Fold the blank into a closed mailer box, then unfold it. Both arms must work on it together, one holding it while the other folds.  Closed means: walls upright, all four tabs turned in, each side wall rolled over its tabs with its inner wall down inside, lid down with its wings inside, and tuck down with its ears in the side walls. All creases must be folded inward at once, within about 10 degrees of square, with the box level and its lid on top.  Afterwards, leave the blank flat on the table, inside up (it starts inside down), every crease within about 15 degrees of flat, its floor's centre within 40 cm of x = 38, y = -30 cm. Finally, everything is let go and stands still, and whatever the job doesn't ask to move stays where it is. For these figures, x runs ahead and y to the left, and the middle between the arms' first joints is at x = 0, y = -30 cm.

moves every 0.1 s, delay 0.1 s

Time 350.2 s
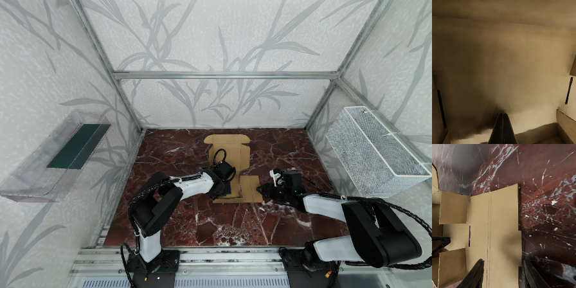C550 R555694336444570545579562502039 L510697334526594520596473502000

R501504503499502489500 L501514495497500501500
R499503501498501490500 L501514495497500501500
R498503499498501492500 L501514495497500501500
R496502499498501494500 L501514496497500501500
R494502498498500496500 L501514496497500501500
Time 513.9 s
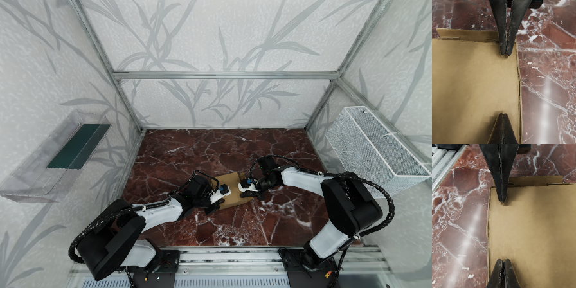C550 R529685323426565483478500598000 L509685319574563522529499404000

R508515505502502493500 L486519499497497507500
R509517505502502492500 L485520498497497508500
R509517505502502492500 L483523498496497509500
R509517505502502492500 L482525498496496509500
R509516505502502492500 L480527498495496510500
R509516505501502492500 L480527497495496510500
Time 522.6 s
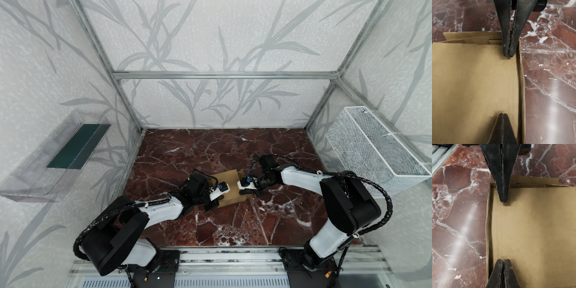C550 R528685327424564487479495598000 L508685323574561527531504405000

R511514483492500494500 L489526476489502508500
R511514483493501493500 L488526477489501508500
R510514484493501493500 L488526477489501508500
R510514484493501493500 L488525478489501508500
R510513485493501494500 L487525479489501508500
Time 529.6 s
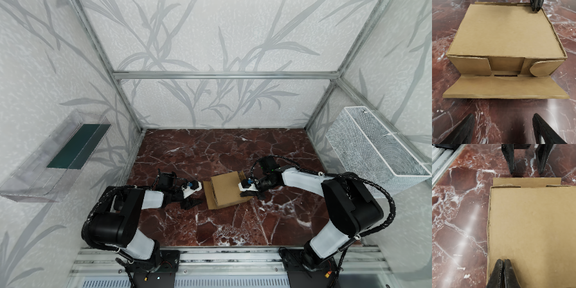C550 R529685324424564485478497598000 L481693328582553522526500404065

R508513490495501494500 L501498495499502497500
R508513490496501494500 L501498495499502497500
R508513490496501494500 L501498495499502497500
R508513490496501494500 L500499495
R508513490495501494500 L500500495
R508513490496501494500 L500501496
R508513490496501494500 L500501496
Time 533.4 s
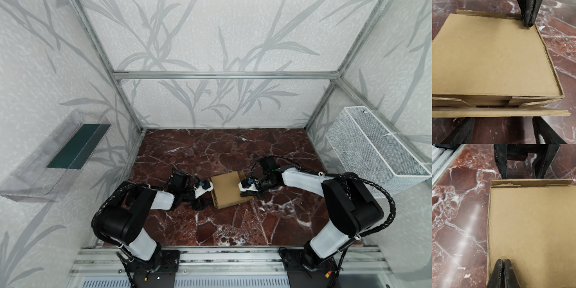C550 R529685324424564485479497598000 L494693326584552517524494403065

R511517496498502491500 L504488514506498500500
R511517496498502491500 L504488514506498500500
R511517496498502491500 L504488514506498500500
R511517496498502491500 L504488514507498500500
R511517496498502491500 L503489512506498500500
R511517496498502491500 L502492508504498500500
R511517496499502491500 L501494507504499499500
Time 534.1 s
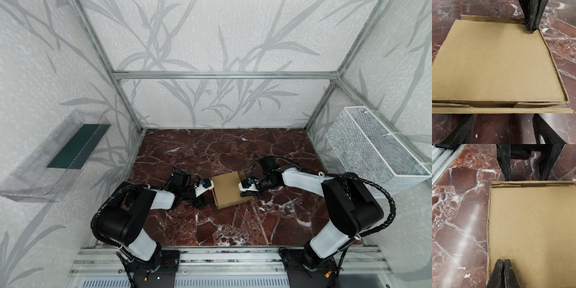C550 R529685324424564485479497598000 L495691328583552519525496403065

R511517496499502491500 L501494506503499499500
R511517496498502491500 L501494506503499499500
R511517496498502491500 L501494506503499499500
R511517496498502491500 L501494506503499499500
R511517496498502491500 L501494506503499500500
R511517496498502491500 L501494506503499500500
R511517496499502491500 L501494506503499499500
R511517496499502491500 L501495505503499499500
R511517496498502491500 L501495505503499500500
R511517496498502491500 L501495505503499500500
R511517496498502491500 L501495504503499500500
R511517496498502491500 L501495504503500499500
R511517496498502491500 L501495504503500499500
R511517496498502491500 L501495504503500499500
R511517496498502491500 L502495505503500499500
R511517496499502491500 L503495506503500499500
R511517496498502491500 L504495506
R511517496498502491500 L505495507
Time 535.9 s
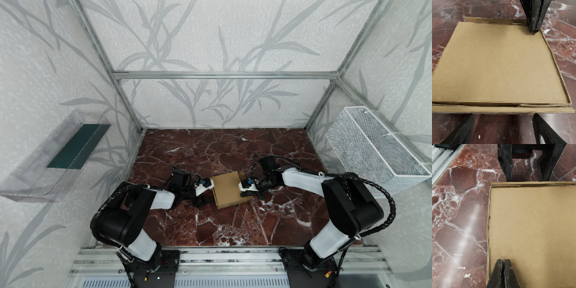C550 R529685324424564485479497598000 L495691329583552520525497403065

R511517496498502491500 L504496505
R511517496498502491500 L503497505
R511517496498502491500 L502498504
R511517496498502491500 L502498504
R511517496498502491500 L502498503
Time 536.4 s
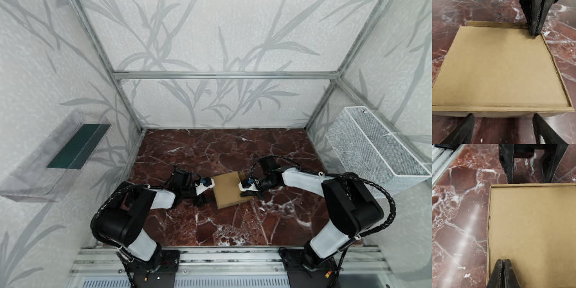C550 R529685324424564485479497598000 L496690330584551520525498403065

R511517496498502491500 L502498503
R510517496498502491500 L502499503
R511517496498502491500 L502499503
R511517496499502491500 L502498503
R510517496498502491500 L501499503
R511517496498502491500 L501499503
R511517496498502491500 L501499503
R510517496498502491500 L501499503
R510517496499502491500 L501499503
R511517496498502491500 L501499503
R510517496498502491500 L501499503
R510517496498502491500 L501499502
R510517496498502491500
R510517496498502491500
R510517496499502491500
R510517496498502491500 L496500499
R511517496498502491500 L491500498
R510517496498502491500 L487499497
R510517496498502491500 L485498494
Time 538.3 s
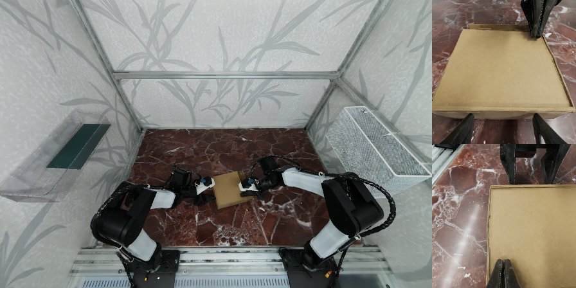C550 R529685324424564485479497598000 L496689331584551522525499403065

R510517496498502491500 L489490488499501502482
R510517496498502491500 L495483481497502503482
R510517496498502491500 L499479477496502504472
R510517496498502491500 L499480477495501506482
R510517496498502491500 L510491478493500508476
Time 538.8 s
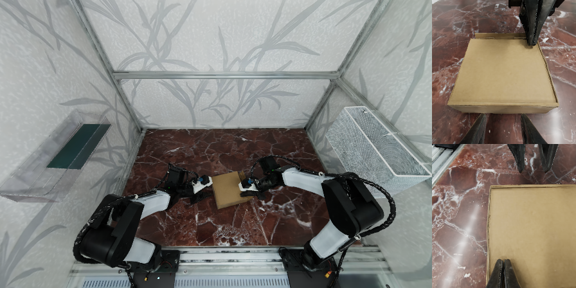C550 R529685324424564485479497598000 L494681329583551524526503403035

R510517496498502491500 L520501478492498509484
R510517496498502491500 L527508479491496510477
R510517496498502491500 L527509482492493511484
R510517496498502491500 L521511492495492508500
R510517496498502491500 L516514499497492505500
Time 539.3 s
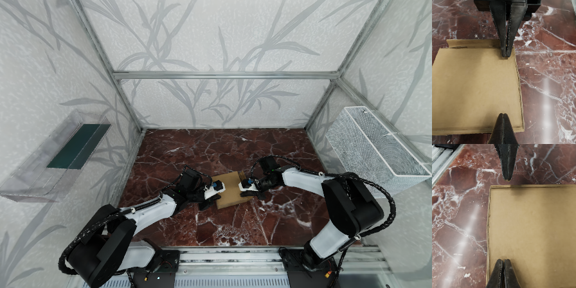C550 R529685324424564485479497598000 L506679320578559518522500402000

R510517496498502491500 L506519504498492503500
R510517496498502491500 L500520506499494503500
R510517496498502491500 L495517503499495503500
R510517496498502491500 L491517500498496504500
R510517497498502491500 L489520497497497505500
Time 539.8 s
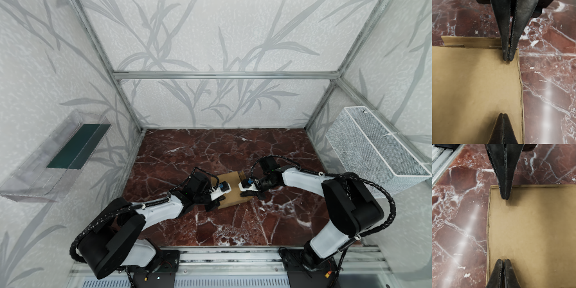C550 R529685324425564485479497598000 L509683321575562522528500404000

R510517498498502491500 L487522495496497506500
R510517498498502491500 L488519495496498505500
R509517499498502491500 L488518495497498505500
R509517499498502491500 L487520494496498506500
R509517500498502491500 L487522494496498507500
R509517501498502491500 L485524493495497508500
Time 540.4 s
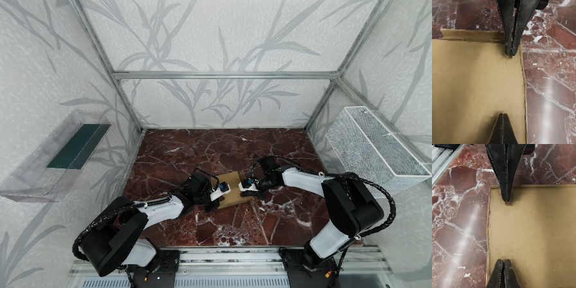C550 R529685324425564485479497598000 L509685321574563523529500404000

R509517502499502491500 L483527493494497509500
R509517502499502491500 L482528492494497509500
R509517502499502491500 L482528491494497509500
R508517502499502491500 L482528491493497509500
R509517502499502491500 L482528491493497509500
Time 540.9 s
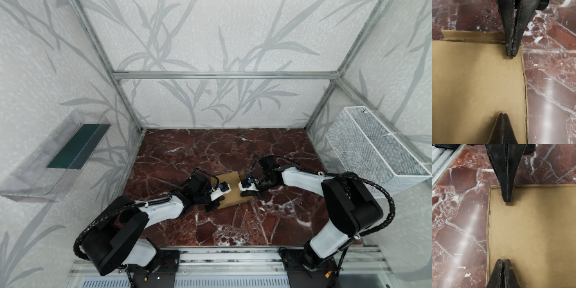C550 R529685324425564485479498598000 L509685321574563523529501404000

R509517502500502492500 L482528491493497509500
R509517502500502492500 L482528491493497509500
R509517502500502492500 L481528490493497509500
R508517502500502492500 L481528490493497509500
R508517502500502492500 L481528490493497509500
R509517502500502492500 L481528490493497509500
R509517502500502492500 L481528490493497509500
R508517502500502492500 L481528490493497509500
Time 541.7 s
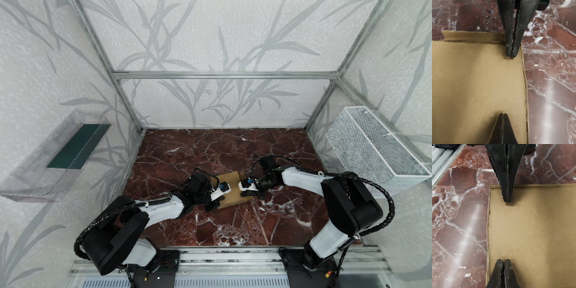C550 R529685324425564485479499598000 L509685322574563523529501404000

R508517502500502492500 L482528490493497510500
R509517502500502492500 L482528490493497510500
R509517502500502492500 L482527490493497510500
R508517503500502492500 L481528492492497510500
R508517505500502492500 L481528493492497510500
R507517506500502492500 L480528495492497510500
R507517507500502492500 L480527496493497510500
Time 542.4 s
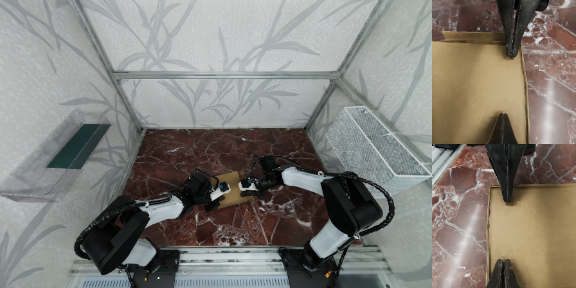C550 R529685325425564485479499598000 L509685322575562524529501404000

R507517506500502492500 L481528494492497510500
R508517504499502492500 L481528492492497511500
R509517502499502492500 L482528490491497511500
R509517501499502492500 L482528489491497511500
R509517501499502492500 L482528489491497510500
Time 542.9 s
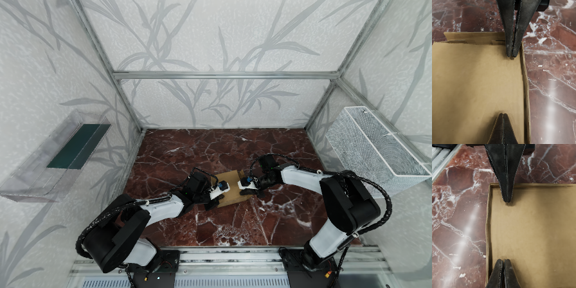C550 R529685326425564485479498598000 L508685323575562525530502405000

R509517500499502492500 L482528490491497510500
R509517501499502492500 L482528489491497510500
R509517500499502492500 L482528489491497510500
R509517500499502492500 L482528489491497510500
R509517500499501492500 L482528489491497510500
R507514500499501493500 L483528488491497510500
R505511500499501495500 L483528487491497510500
R503508500499501496500 L483528486491497510500
R502504500499501497500 L483528484491498511500
R500501500500501499500 L483528484491498511500
R499498500500500500500 L483528485491497511500
R499497500 L482528486491497510500
R499495500 L482528486491497510500
R499492500 L482528486491497511500
R499490500 L482528485491497511500
R499486500 L482528486491497510500
R498482500 L482528486491497511500
R498478501 L482528486491497511500
R497474501 L482528486491497510500
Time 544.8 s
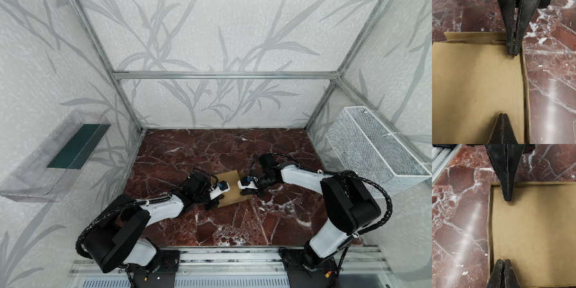C550 R529684326426566484479500598000 L508685323575562525530502405000

R508477509500499504514 L482528486491497510500
R520481517499497507512 L482528486491497511500
R530485523497496509522 L483528485491497511500
R533490521494494511513 L482528486491497510500
R529498516494493512540 L482528486491497510500
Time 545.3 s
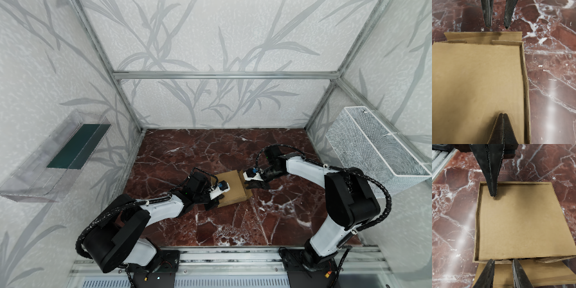C550 R536679335425564486480498598021 L508685323575562525530502405000

R524501514495494513537 L482528486491497511500
R520503512496495512521 L483528485491497510500
R515501511496497512500 L482528485491497510500
R506503505497497510500 L482528486491497510500
R500504499497498509500 L482528486491497511500
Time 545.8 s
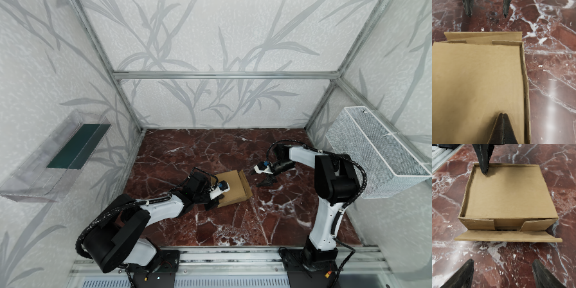C550 R547684344420557480475500597061 L508685323575562525530502405000

R496506495497499507500 L482528486491497511500
R496502496498500506500 L482528486491497510500
R496502497498501506505 L482528486491497510500
R496503497498501505505 L482528485491497510500
R496506497497501505500 L483528485491497510500
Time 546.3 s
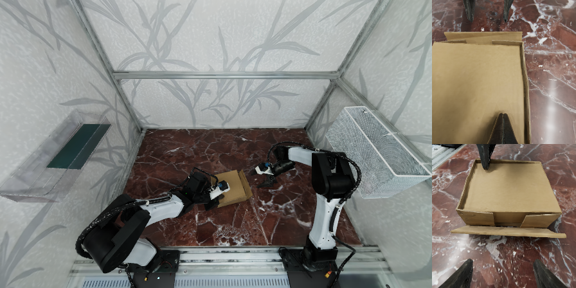C550 R548687344419555478474499596064 L508685323575562525530502405000

R496507497497501505500 L482528485491497510500
R496507497497501505500 L482528486491497511500
R496506497497501505500 L482528486491497510500
R496503498498501505500 L482528486491497510500
R496500497498501505500 L482528485491497511500
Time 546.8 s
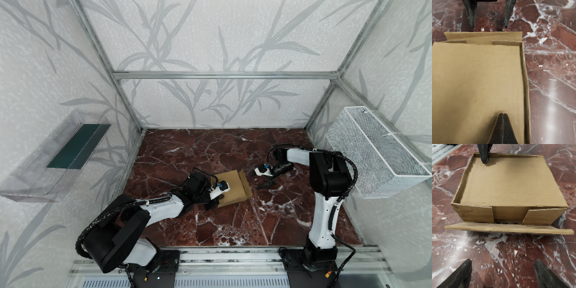C550 R548691344419554478473500596065 L508685323575561525530502405000

R496498497498501505500 L483528485491497511500
R496497497497501505500 L482528486491497510500
R496497497497502505500 L482528486491497510500
R496497497497502505500 L482528485491497510500
R497497496497501504500 L483528485491497510500
R497497497497501504500 L482528485491497510500
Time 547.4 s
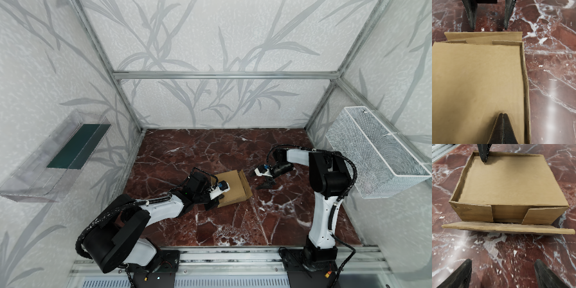C550 R548691344419554478473499596065 L508685323575561525530503405000

R497497497497501504500 L482528485491497511500
R497497497497501504500 L482528485491497511500
R497497497497501504500 L482528485491497510500
R497496497497501504500 L482528485491497510500
R497497497497501504500 L482528485491497510500
R497497497497501504500 L482528485491497510500
R498497497497501503500 L482528485491497511500
R498497497497501503500 L482529485491497511500
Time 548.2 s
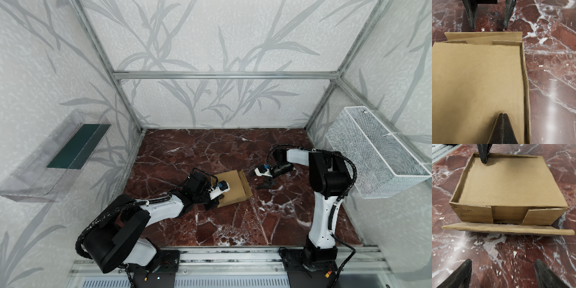C550 R547691344418553478474499596065 L508685324575561525530503405000

R498497497497501503500 L482528485491497511500
R498497497497501503500 L482528485490497511500
R498497497497501503500 L483528485491497510500
R498497497497501503500 L483528485491497510500
R498498496497501502500 L482528485490497510500
R499499496497501502500 L482528485490497510500
R499500497 L483528485490497510500
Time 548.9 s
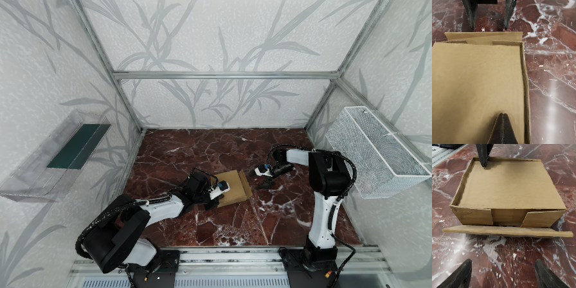C550 R547691344417551478474499597065 L508685324575561525530503405000

R500500498 L483528485490498510500
R500500498 L483528485490497510500
R500500498 L483528485490497510500
R500500498 L483528485490498510500
R500500498 L483528485491497510500
R494500496 L483528485491498510500
R489500495 L483528485490498510500
R484500495 L483528485490497510500
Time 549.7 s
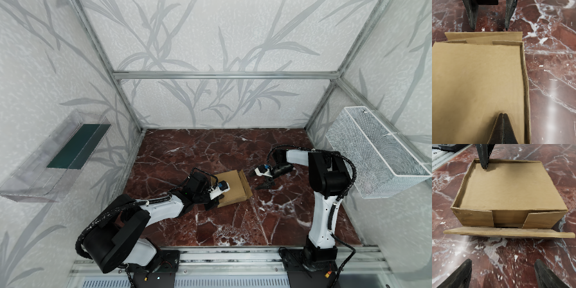C550 R546691344416550478475500597065 L508685324575561525530503405000

R480498498 L483528485490498510500
R480493501503501500500 L483528485490498510500
R482487503504501500500 L483528485490498510500
R485484505506502500500 L483528484490498510500
R487483507506502501500 L483528484490498510500
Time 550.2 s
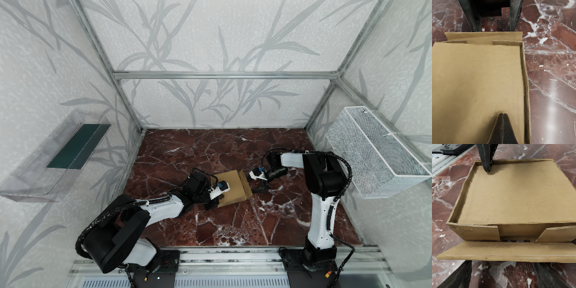C550 R540693339417549475474505596065 L508685324575561526530503405000

R488485506506501501500 L483528484490498510500
R488488506505501501500 L483528484490498510500
R487490504505500501500 L483528484491498510500
R487491504506500501500 L483528484490498510500
R490490505506500502500 L483528484490498510500
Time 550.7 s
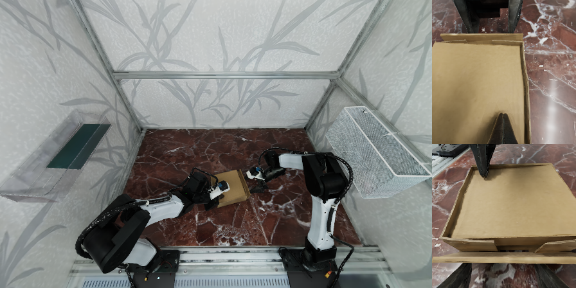C550 R537692339417550475475506597065 L508685324575561526530503405000

R493489505506500502500 L483528485490498510500
R495488506506500502500 L483528484490498510500
R495488506506500502500 L483528484490498510500
R495488505506500502500 L483528484490498510500
R495488505506500502500 L483528484491498510500
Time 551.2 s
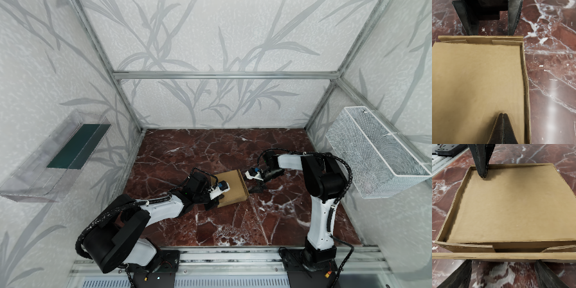C550 R536693339417550476475505597065 L508685324575561526530503405000

R495488505505500502500 L483528484490498510500
R495487505505500501500 L483528484490498510500
R495487505505500501500 L483528485490498510500
R495487505506500501500 L483528484490498510500
R496487505506500501500 L483528484490498510500
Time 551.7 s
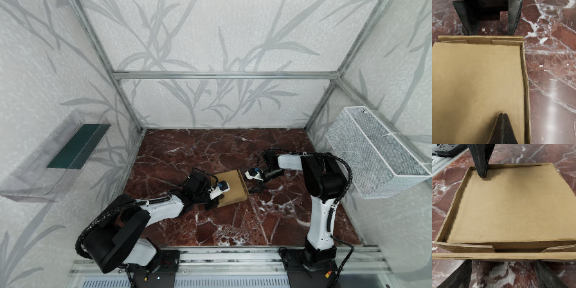C550 R536693339417550476475506597065 L508685324575561526530503405000

R496487505506500502500 L483528484490498510500
R496488505506500502500 L483528484490498510500
R496488505506500502500 L483528484490498510500
R496488505506500501500 L483528484490498510500
R496487506506500501500 L483528484490498510500
R496487506506500501500 L483528484490498510500
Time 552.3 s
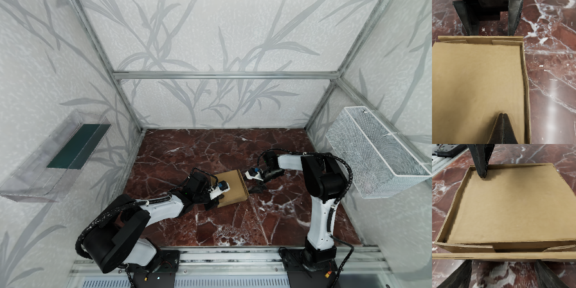C550 R536693339417550476476506597065 L508685324575561526530503405000

R496488506506499501500 L483528484490498510500
R496488506506499501500 L483528484490498510500
R496488506506499501500 L483528484490498510500
R496488506506500501500 L483528485490498510500
R496488506506500501500 L483528485490498510500
R496488505505500501500 L483528484490498510500
R496490505505499501500 L484528484490498510500
R497491504504499501500 L484528484490498510500
R497491504504500501500 L483528484490498510500
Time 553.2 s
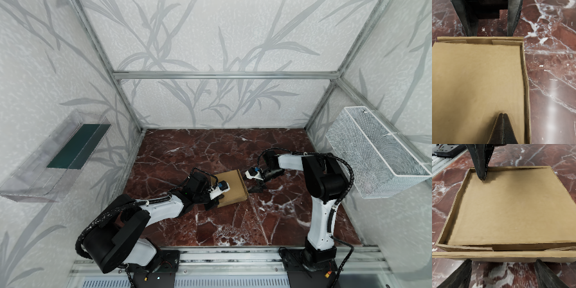C550 R535692339417550477476504597065 L508685324575561526530503405000

R496491504504500501500 L483528485490498510500
R496492504504500501500 L483528485490498510500
R495492504504500501500 L483528484490498510500
R494493504504499501500 L483528484490498510500
R493494503505499501500 L483528484490498510500
R493494503504500501500 L483528484490498510500
R493494503504500501500 L483528484490498510500
R494494503504500501500 L483528484490498510500
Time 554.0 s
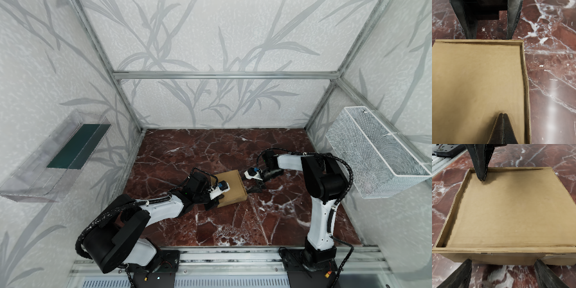C550 R534692339417550476475504597065 L508685324575561526530503405000

R495494504504500501500 L483528484490498510500
R496493504504500501500 L483528484490498510500
R496493504504500501500 L483528484490498510500
R496493504504500501500 L483528484490498510500
R496493504504500501500 L483528484490498510500
R496493504504500501500 L483528484490498510500
R496493504504500501500 L483528484490498510500
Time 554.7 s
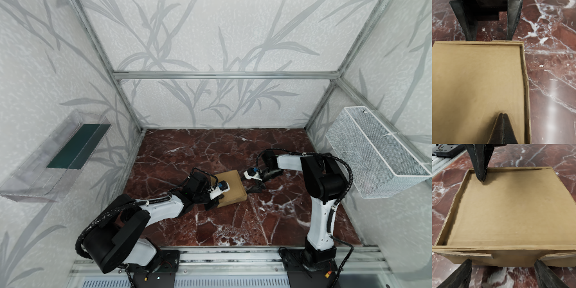C550 R534692339417550476475504597065 L508685324575562526530503405000

R497494504504500501500 L483528484490498510500
R498495503504500501500 L483528484490498510500
R499497502 L483528484490498510500
R500499502 L483528483490498510500
R500499502 L483528483490498510500
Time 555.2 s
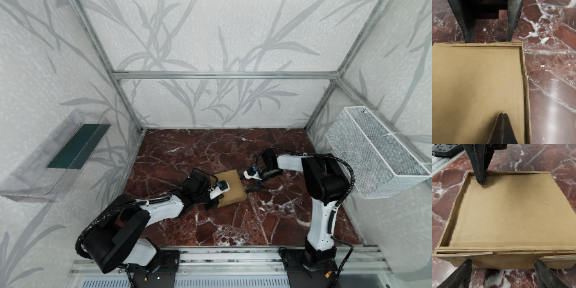C550 R533691340417550478475501597065 L508685324574562526531503405000

L483528484490498510500
L483528484490498510500
L483528483490498510500
L483528483490498510500
L483528483490498510500
R504499502 L483528483490498510500
R507499502 L483528483490498510500
R510499503 L483528483490498510500
R511499503 L483528483490498510500
R510499505 L483528483490498510500
R507500506 L483528483490498510500
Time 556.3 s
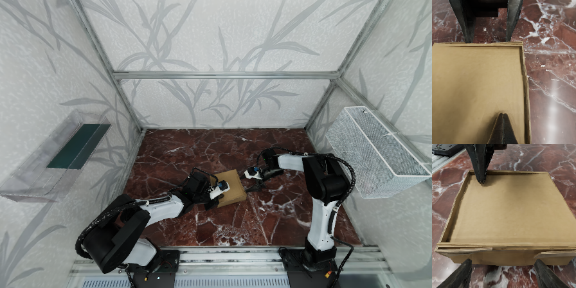C550 R534691340416550479475499597065 L508685324574562526531504405000

R504502505 L483528483490498510500
R503505505497500499500 L483528483490498510500
R501507501496500499500 L483528483490498510500
R499509498495500499500 L483528483490498510500
R497511495494500499500 L483528483490498510500
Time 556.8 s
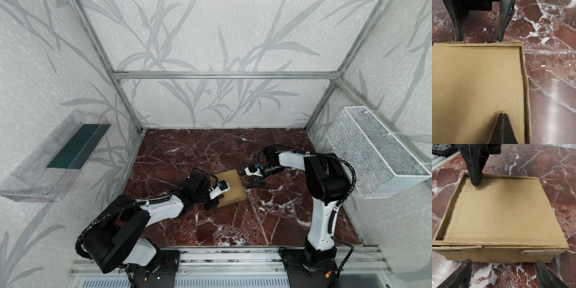C550 R534688344416550481475495597065 L508685324574562527531504405000

R495511495494500499500 L483528483490498510500
R496511495495500499500 L483528483490498510500
R498511495495500499500 L483528483490498510500
R501511496495501499500 L483528483490498510500
R502511496495501499500 L483528483490498510500
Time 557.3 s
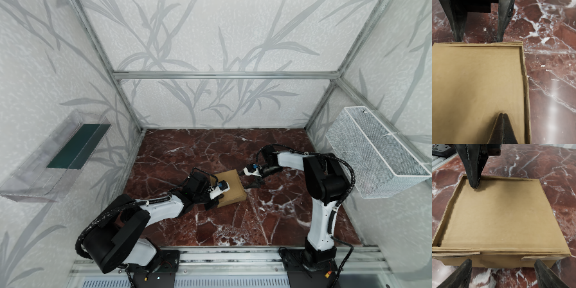C550 R533688344416550480475496597065 L508685324574562527531504405000

R502511495495500499500 L483528483490498510500
R502511495495500499500 L483528483490498510500
R502511495495500499500 L484528483490498510500
R502511495495500499500 L483528483490498510500
R502511495495500499500 L483528483490498510500
R502511495495500499500 L483528483490498510500
R502510495495500499500 L483528483490498510500
R502508495496500499500 L483528483490498510500
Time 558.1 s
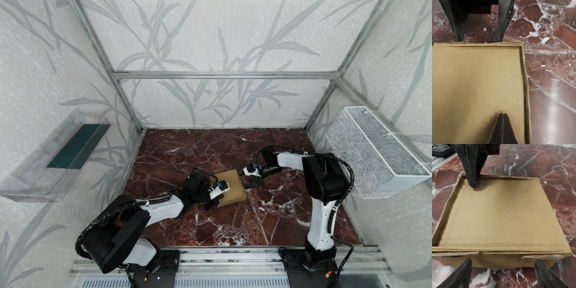C550 R533689344416550480475497597065 L508685324574562527531504405000

R502504496497500499500 L484528483490498510500
R501502497 L483528483490498510500
R501502497 L483528483490498510500
R502502497 L483528483490498510500
R502502497 L484528483490498510500
R501502497 L484528483490498510500
R501502497 L483528483490498510500
R501502497 L483528483490498510500
R501502497 L483528483490498510500
R501502497 L484528483490498510500
R501502498 L484528483490498510500
R501502498 L483528483490498510500
R501502498 L483528483490498510500
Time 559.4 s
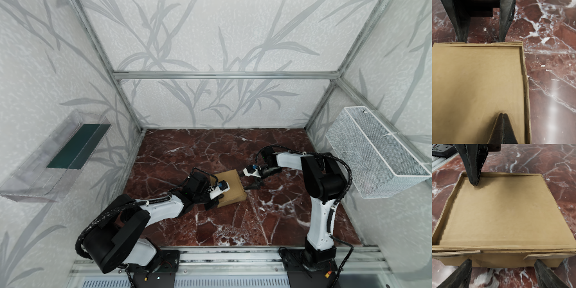C550 R533690343416550479475499597065 L508685324574562527531504405000

R501501499 L483528483490498510500
L483528483490498510500
R505500501 L483528483490498510500
R509499503 L484528483490498510500
R512498505500499500500 L484528483490498510500
R514496508 L483528483490498510500
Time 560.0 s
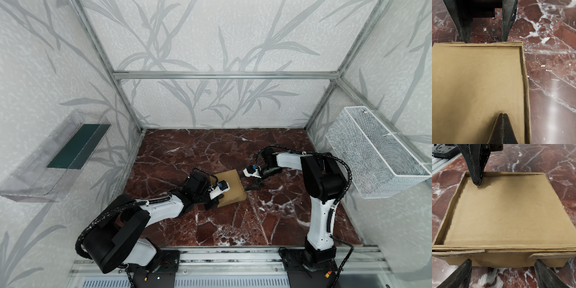C550 R533690342416550477475501597065 L508685324574562527531504405000

R511485507501498502477 L483528483490498510500
R508475503501498504477 L484528483490498510500
R504467501500499505465 L483528483490498510500
R503462499499499506476 L483528483490498510500
R494468498500501507478 L483528483490498510500
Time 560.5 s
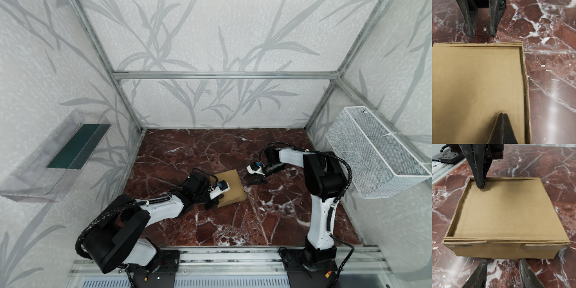C550 R536686343415547475473503596026 L508685324574562527531504405000

R485474497502502507489 L483528483490498510500
R478481494503503507484 L483528483490498510500
R473485495503503506489 L483528483490498510500
R479487501504503505500 L484528483490498510500
R487492508506503504500 L484528483490498510500
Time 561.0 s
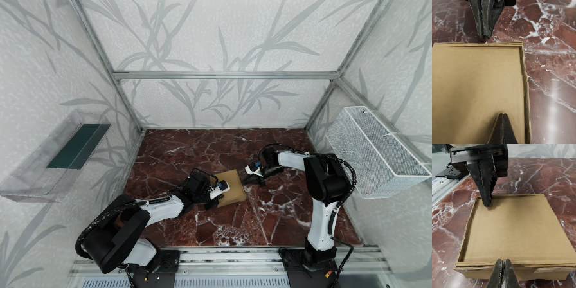C550 R531682338413541474474506596000 L508685324574562527531504405000

R494497510506503503500 L483528483490498510500
R497497509506502503500 L484528483490498510500
R498498508505501502500 L483528483490498510500
R498501507505501502500 L483528483490498510500
R499501506504501501500 L484528483490498510500
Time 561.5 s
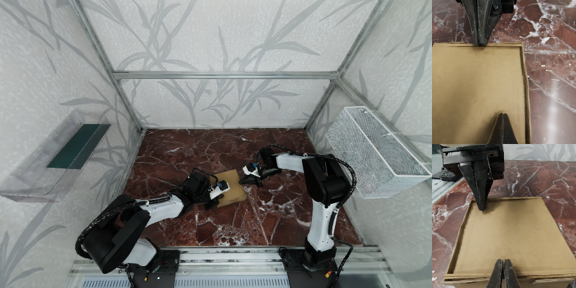C550 R528683340411539477476504597000 L508685324574562527531504405000

R500504504504501500500 L484528483490498510500
R501507504503501498500 L484528483490498510500
R502507504503500498500 L483528483490498510500
R502509505503500497500 L483528483490498510500
R503511505503500496500 L484528483490498510500
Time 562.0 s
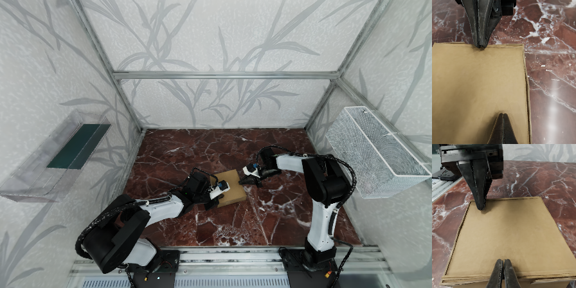C550 R528684340411539478477503597000 L508685324574562527531504405000

R503512505503500495500 L484528483490498510500
R504512505503501495500 L483528483490498510500
R504512505503500495500 L483528483490498510500
R504512505503500495500 L484528483490498510500
R504511505503500495500 L484528483490498510500
R504511505504501495500 L483528483490498510500
R504511505504501495500 L483528483490498510500
